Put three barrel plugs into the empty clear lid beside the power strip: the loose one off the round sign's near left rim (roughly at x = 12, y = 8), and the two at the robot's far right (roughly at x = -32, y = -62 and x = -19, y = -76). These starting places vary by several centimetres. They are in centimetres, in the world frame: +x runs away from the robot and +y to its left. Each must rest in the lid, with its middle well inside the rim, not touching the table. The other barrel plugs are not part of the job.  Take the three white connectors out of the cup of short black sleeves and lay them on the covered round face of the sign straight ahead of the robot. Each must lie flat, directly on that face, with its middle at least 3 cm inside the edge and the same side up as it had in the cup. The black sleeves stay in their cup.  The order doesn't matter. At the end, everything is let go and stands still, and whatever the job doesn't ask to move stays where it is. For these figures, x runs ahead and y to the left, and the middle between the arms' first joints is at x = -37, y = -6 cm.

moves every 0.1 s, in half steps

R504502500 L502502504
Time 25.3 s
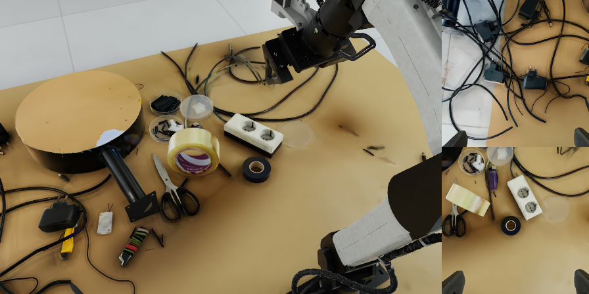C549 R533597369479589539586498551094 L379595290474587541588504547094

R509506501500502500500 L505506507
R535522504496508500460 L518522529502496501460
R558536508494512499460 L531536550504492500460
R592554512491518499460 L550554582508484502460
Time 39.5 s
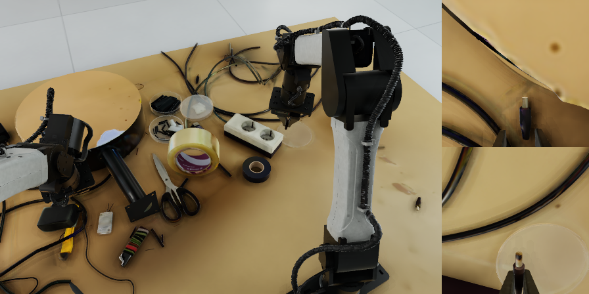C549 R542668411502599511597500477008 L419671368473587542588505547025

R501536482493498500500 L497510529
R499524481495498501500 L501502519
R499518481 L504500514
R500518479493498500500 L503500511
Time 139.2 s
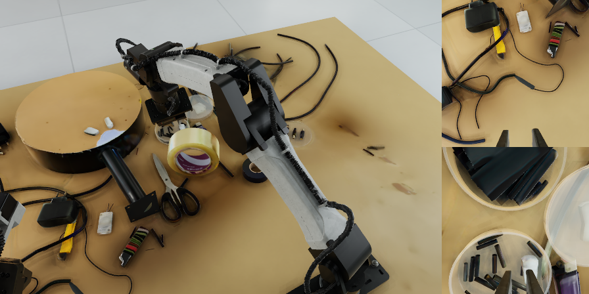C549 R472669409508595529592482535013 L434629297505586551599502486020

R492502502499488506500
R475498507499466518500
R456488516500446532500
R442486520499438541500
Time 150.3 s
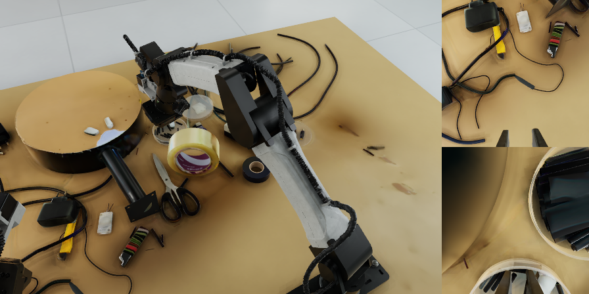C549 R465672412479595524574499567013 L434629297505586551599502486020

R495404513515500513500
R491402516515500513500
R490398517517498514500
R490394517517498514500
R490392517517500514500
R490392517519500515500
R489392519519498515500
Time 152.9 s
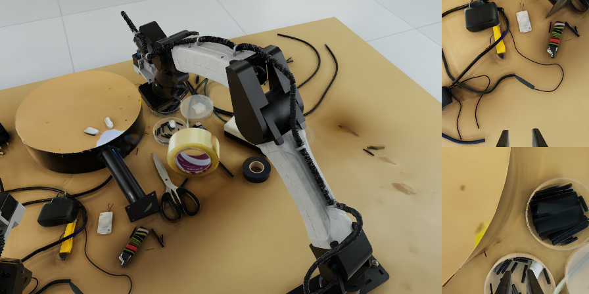C549 R463659414472591531573499568013 L434629297505586551599502486020

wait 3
R505504499498504499500
R509506496498506499500
R527516485495514497500
R545520475492524493500
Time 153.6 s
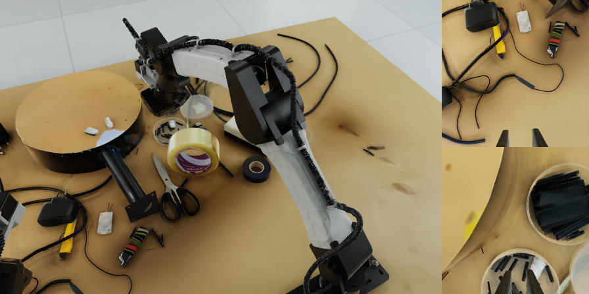C549 R466663411475593527574500567013 L434629297505586551599502486020

R556512470492532493500
R558498476496538495500
R544486491501534498500
R534482501504528500500
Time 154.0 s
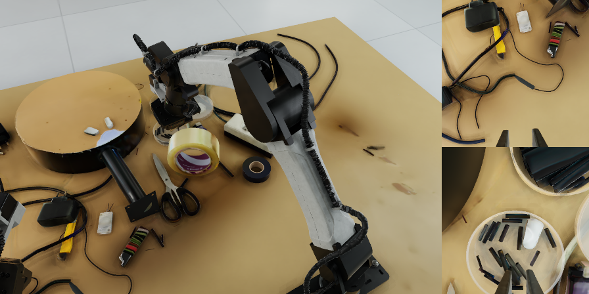C549 R472667404482596523581501558013 L434629297505586551599502486020

R521480512507520500500
R515480511507516500500
R509480512507512500500
R509480512505510499500
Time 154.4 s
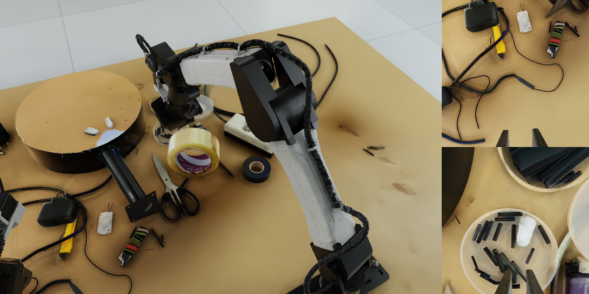C549 R473667404482595525584501555013 L434629297505586551599502486020

R508480509505510499500
R508480509505510499500
R507480508505508499500
R506482506504504500500
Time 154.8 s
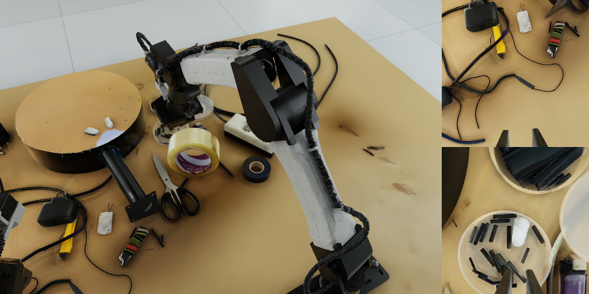C549 R474666405484595527585500552013 L434629297505586551599502486020

R503488502
R503496499
R503504499
R503506499
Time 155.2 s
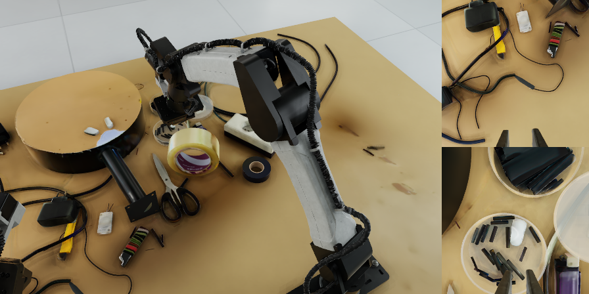C549 R474664406483594529586499552013 L434629297505586551599502486020

R501508498
R501506498
R499506497
R500506496
R502506497
R500506496
R502506497
R501506498
R501506498
R499506497
R499506497
R501506498
R501506498
R501508498497502498488
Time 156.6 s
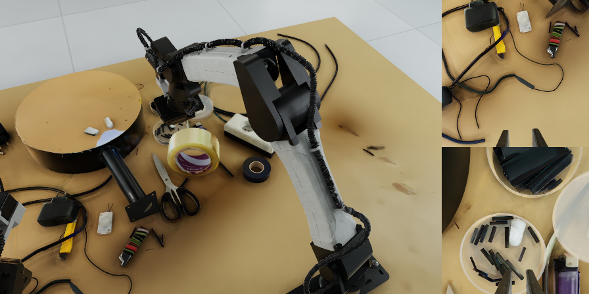C549 R474664406483594529586499551008 L434629297505586551599502486020

R501510498495504497488
R500518500485514494500
R497526505478524490500
R497534510472532488500
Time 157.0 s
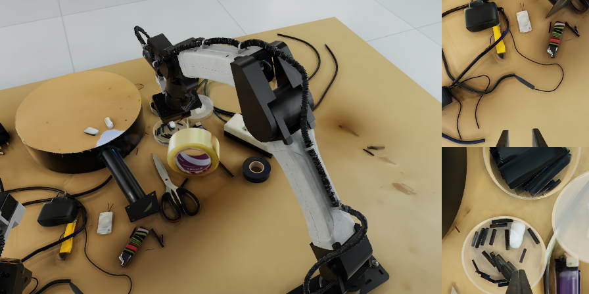C549 R472664408486596525588500547000 L434629297505586551599502486020

R504546500465536484500
R516546488468530484500
R520540481473522487500
R523532476479514488500
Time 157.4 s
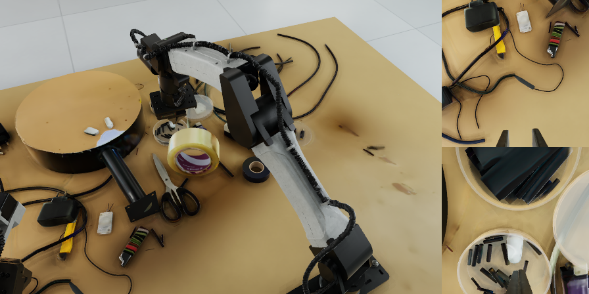C549 R471667409493598516593500536000 L434629297505586551599502486020

R514526483486510492500
R506530490491506495500
R502534492492504498500
R501538494492504498500
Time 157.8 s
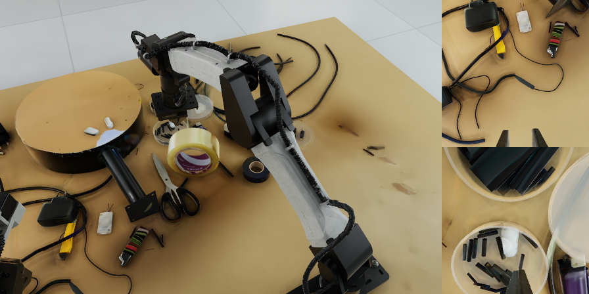C549 R472667408495599514594500534000 L434629297505586551599502486020

R501542494493504496500
R504542493493504496500
R504542493493504496500
R502540492493504496500
R501538494495504497500
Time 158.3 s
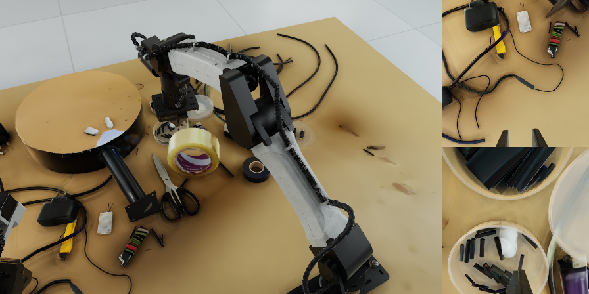C549 R473667408495599514594500534000 L434629297505586551599502486020

R500536496494502499500
R500536496495502497500
R499530497
R498520499
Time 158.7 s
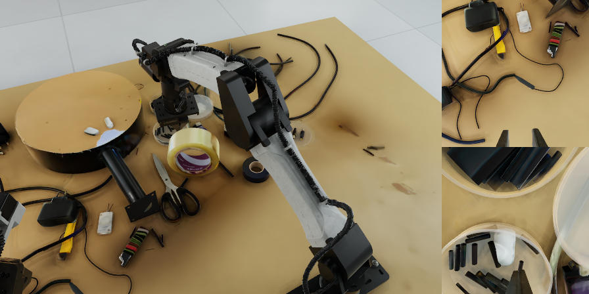C549 R473671407497599511594499533000 L434629297505586551599502486020

R497506501
hold
R497496501
hold
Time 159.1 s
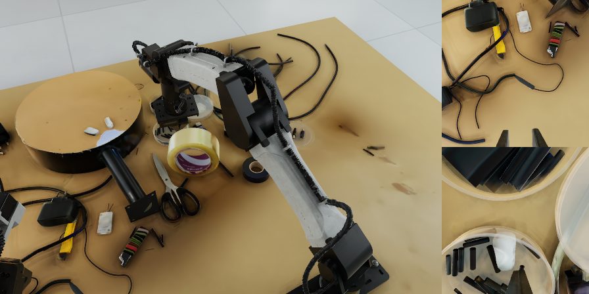C549 R473672407497599511595499533000 L434629297505586551599502486020

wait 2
R498498499499500502514
R500498500500500500510
R500498500500500500507
hold
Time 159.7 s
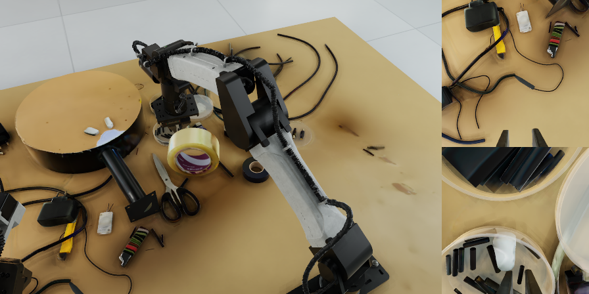C549 R473672407497599512595499533011 L434629297505586551599502486020

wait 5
R499498502
R498498503
R497498505
R496496507
R499500506
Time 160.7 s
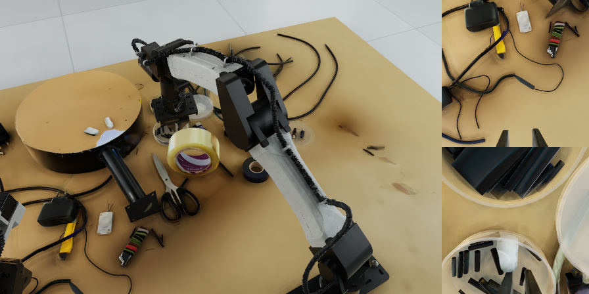C549 R472671409496599513595499533011 L434629297505586551599502486020

R503502502
R510504503
R513504505
R514504508
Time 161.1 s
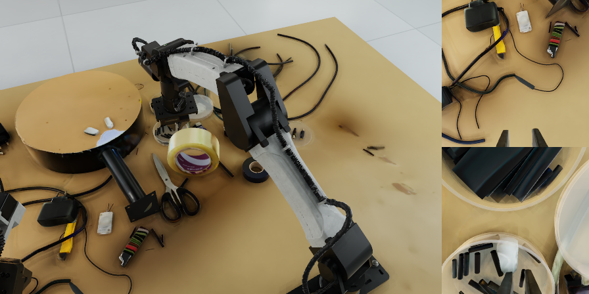C549 R472671409496599513595500532011 L434629297505586551599502486020

R516504509
R514504508
R513504505
R510504503
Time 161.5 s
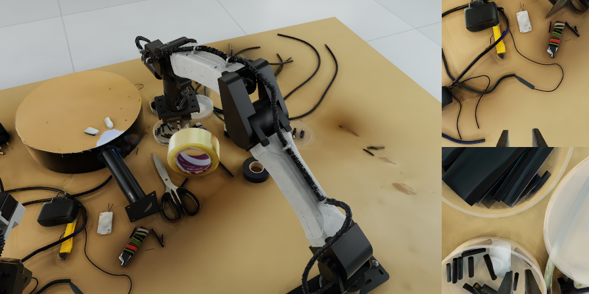C549 R473671410496599513595500531011 L434629297505586551599502486020

R509504501
R507502500
R507502500
R507502500
R504502500
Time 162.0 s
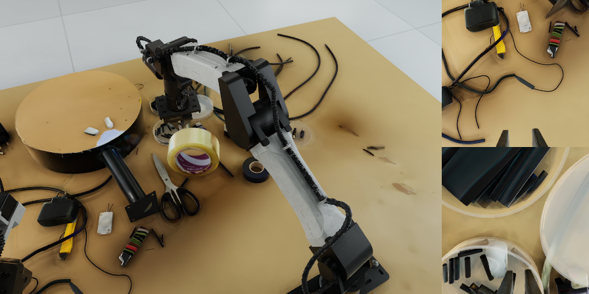C549 R474672411496599512595500531011 L434629297505586551599502486020

R504502500
hold
hold
hold
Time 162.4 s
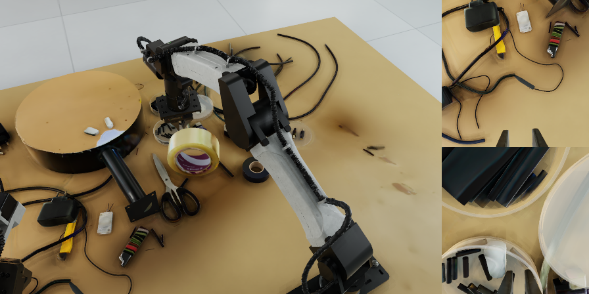C549 R474672411497599512595499533011 L434629297505586551599502486020

hold
R499492502
R499486502502500504500
R496478502
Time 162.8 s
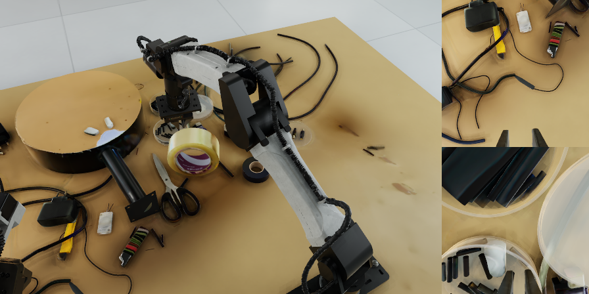C549 R474671411497599512595499533011 L434629297505586551599502486020

R495474504504500505500
R495474504505500503500
R495474504505500503500
R491474504506500506500
R486474504507500508500
R477476503509500512500
R468476503509500517500
R466472503511500518512
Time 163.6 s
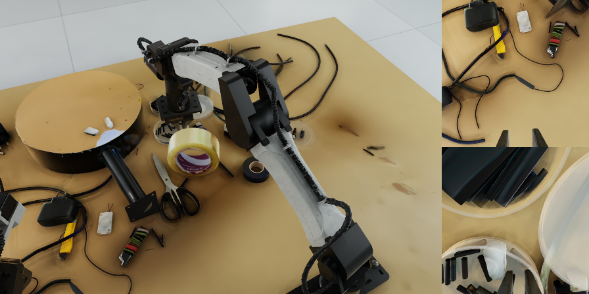C549 R474672411496599512595500533013 L434629297505586551599502486020

R461470503511500518512
R468470503510500515507
R475470507509502512500
R475470507509502512500
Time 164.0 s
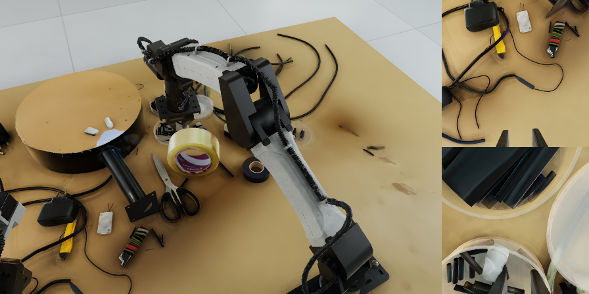C549 R473672410493599512594502533021 L434629297505586551599502486020

R475470507509502512500
R476474505510502510500
R475476507509502512500
R478482506510502510500
R478486506508500509500
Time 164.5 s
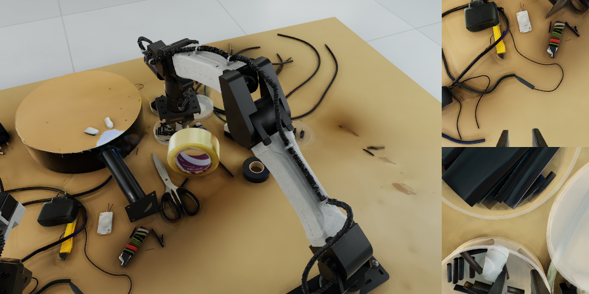C549 R473672410493599513594503533021 L434629297505586551599502486020

R478488506508500509500
R478490506508500509500
R478490506508500509500
R478490506507500508500
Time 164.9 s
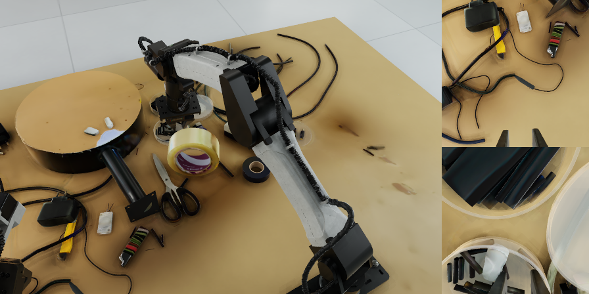C549 R473672410492599513594503533021 L434629297505586551599502486020

R478490506507500508500
R478490506507500508500
R478490506507500508500
R482492503505502507500
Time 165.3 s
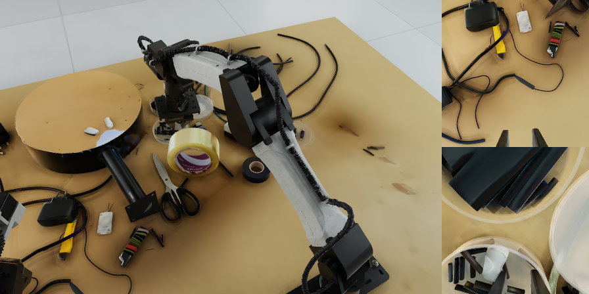C549 R472672411491599514594504533021 L434629297505586551599502486020

R484492500503502506500
R487492499
R488492497
R492494498
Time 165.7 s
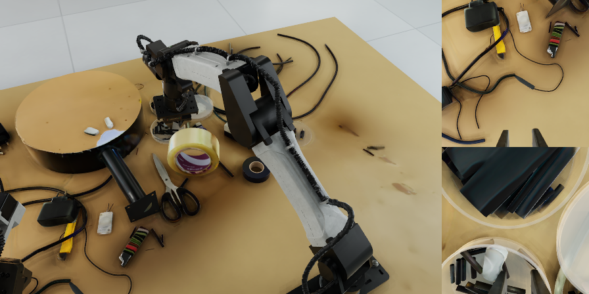C549 R470672412489598516595506532021 L434629297505586551599502486020

R498494496
R502494497
R505494496
R506494497
R506494497
R506494497
R506494497
R506494497
R505496499
R504496500
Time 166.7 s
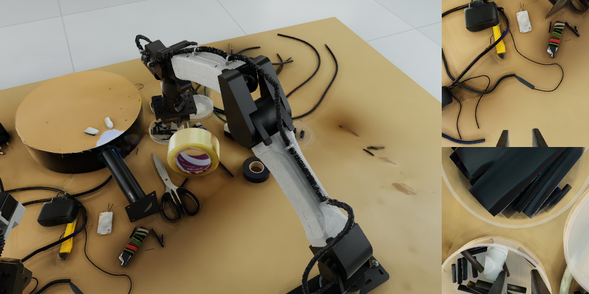C549 R470672411488598516594507532021 L434629297505586551599502486020

R504496500
R503496502
R503496502
R501498503
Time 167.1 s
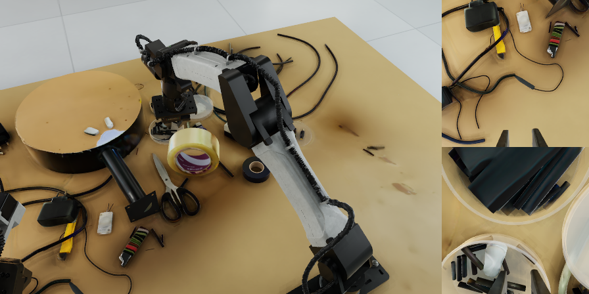C549 R470672411488598515594506532021 L434629297505586551599502486020

R501498503
R501500503
hold
R500490504503500502500
R499480506
R496464507507500504500
R494450510509500508500
R494456510508500507500
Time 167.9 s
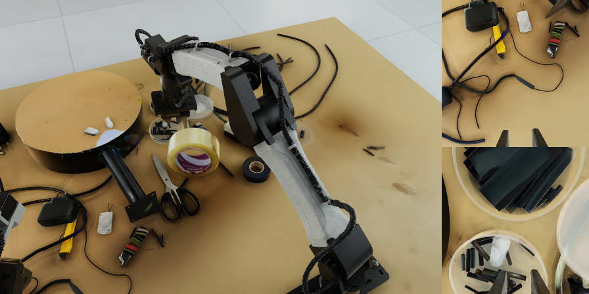C549 R469667411486597518594507533021 L434629297505586551599502486020

R496470507507500504500
R497492505
R498504503
R499506502
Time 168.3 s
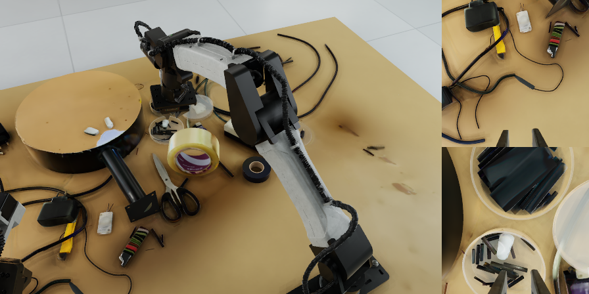C549 R469664412485597520594508533021 L434629297505586551599502486020

R500506500
R497506494
R496506486
R495502485
R490496490
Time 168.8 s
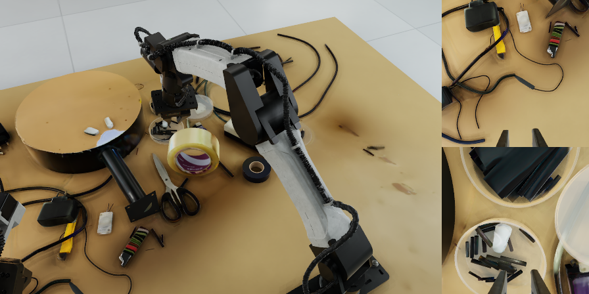C549 R470665409487598517594507533021 L434629297505586551599502486020

R487490499507500504500
R487490506507500504500
R490492510507500504500
R492496509507502504500
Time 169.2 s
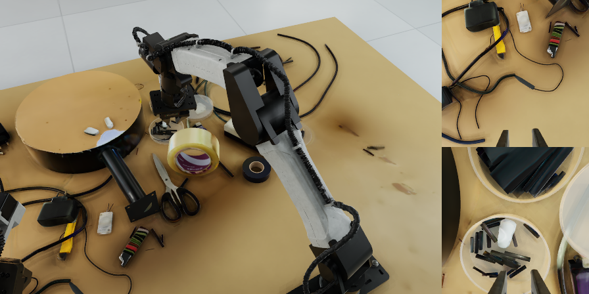C549 R470665408486598517594507533021 L434629297505586551599502486020

R492496509507502504500
R492496509505502503500
R492494509505500503500
R493494508
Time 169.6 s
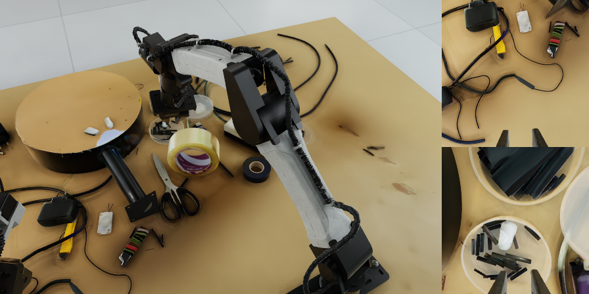C549 R469665408485597518594508533021 L434629297505586551599502486020

R494494506
R497496505
R498496503
R501496503
R501496503
R501496503
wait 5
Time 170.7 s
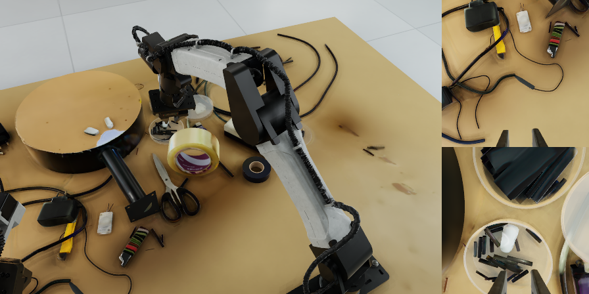C549 R469665409485597519594508533021 L434629297505586551599502486020

hold
hold
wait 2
R496504507506510497510
R491506511510518494510
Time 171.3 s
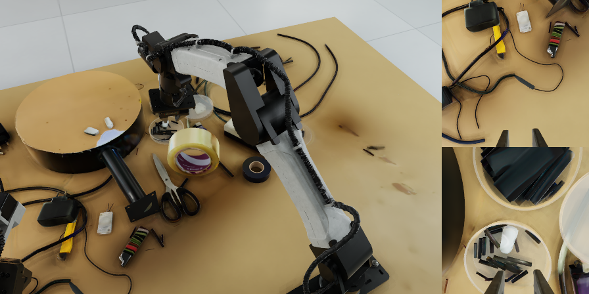C549 R469664409486597521595507532028 L434629297505586551599502486020

R483516522519534490506
R476530530526546487500
R485552522519538488500
R500584512505528487500
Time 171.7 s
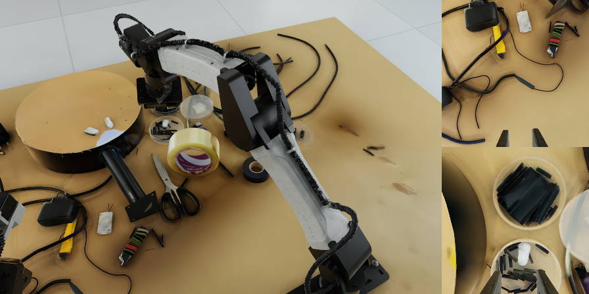C549 R462658413489592537598504518031 L434629297505586551599502486020

R520598502495518485500
R521592500492512486500
R519582499493508489500
R517580498493506489500
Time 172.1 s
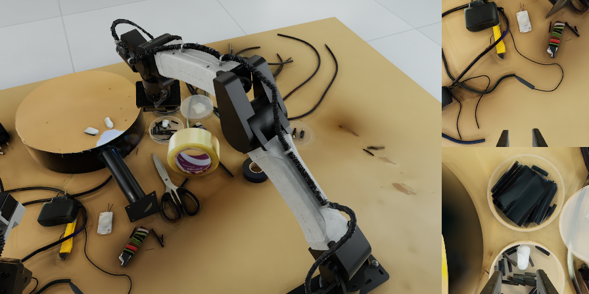C549 R461660414492592539599502515031 L434629297505586551599502486020

R515580497490506490500
R517582494490506490500
R518578492490504490500
R516558493492502491500
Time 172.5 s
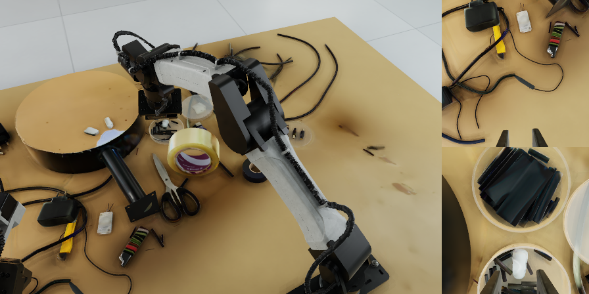C549 R463668413496593536599499513031 L434629297505586551599502486020

R509526501496502495500
R501500505
R499488506
R499488506
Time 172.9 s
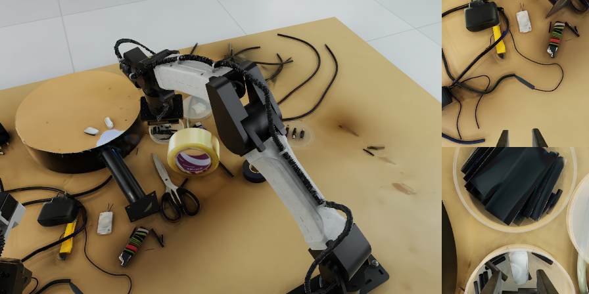C549 R464671413498594535599498512031 L434629297505586551599502486020

R499488506
R498490503
R499496497
R501504494
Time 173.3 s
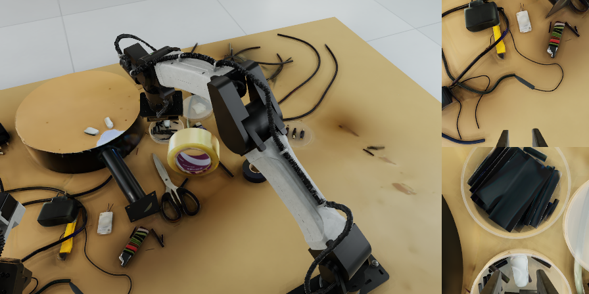C549 R463669414497593536599499512031 L434629297505586551599502486020

R502506492
R502506492
R502506492
R501504494
R501504494
R500504496
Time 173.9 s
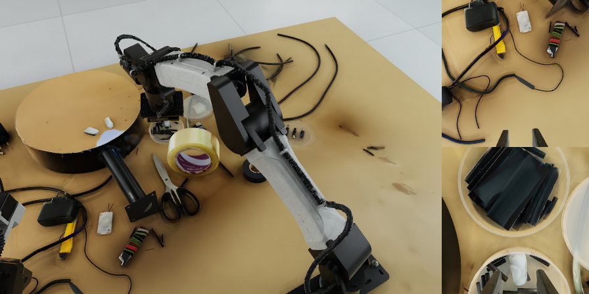C549 R464670414497593536599498512031 L434629297505586551599502486020

R499504497
R499504497
R499504497
R499504497
hold
R501502498500494500490
R502502501500488500490
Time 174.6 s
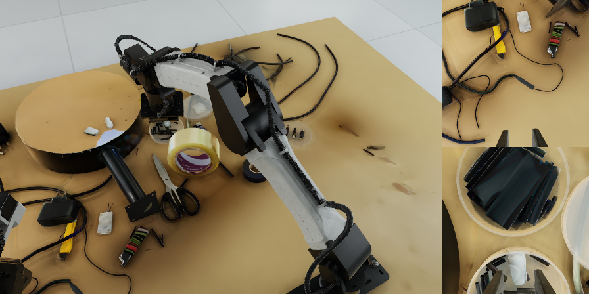C549 R464671413498594535599497512024 L434629297505586551599502486020

R502502504500474500494
R496488511502458504500
R490474517505460507500
R491472516504464509500
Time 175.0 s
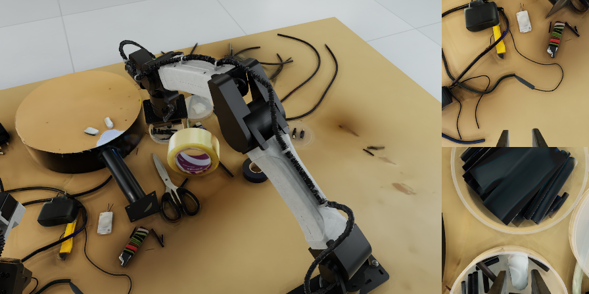C549 R466673413496594533597495526022 L434629297505586551599502486020

R492472514504476509500
R492474509504484509500
R493474508504490509500
R493474508504492509500
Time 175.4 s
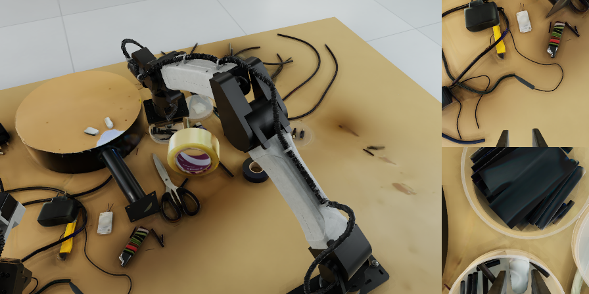C549 R466673413494594533595495532022 L434629297505586551599502486020

R493476508502492508500
R493478508502494508500
R494480506503498506500
R495482504504500505500
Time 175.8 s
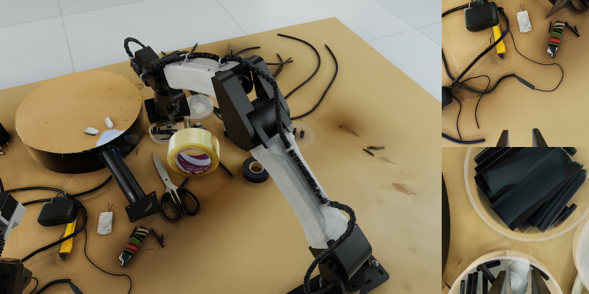C549 R466673413491594532594498534022 L434629297505586551599502486020

R495480504
R495480504
R495480504
R495480504
R495480504
R495482504
R495482504
R495484504
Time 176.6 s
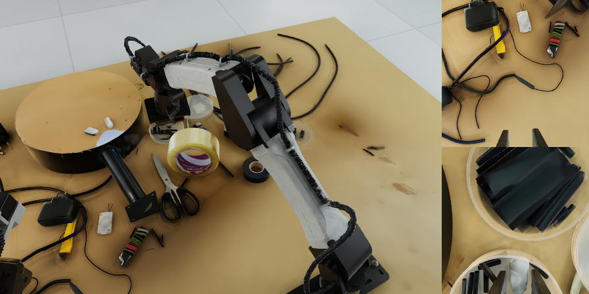C549 R466672414490594532594498534022 L434629297505586551599502486020

R495488504
R496492502
R496498502
hold
R497498501
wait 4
R499500502
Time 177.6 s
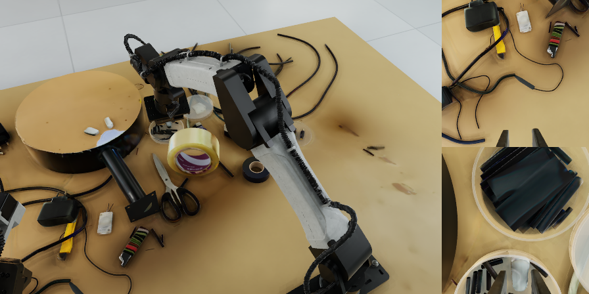C549 R466671414490594533594498534022 L434629297505586551599502486020

R499502502
R500506500
R500510500
R502512501
R503514499
R505516496
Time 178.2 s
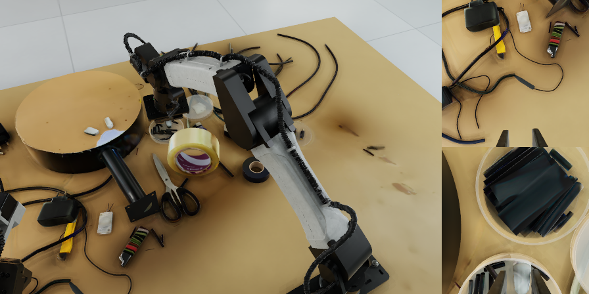C549 R465671415488593534594499534022 L434629297505586551599502486020

R505516496
R506516494
R506514494
R506514494
R505512496
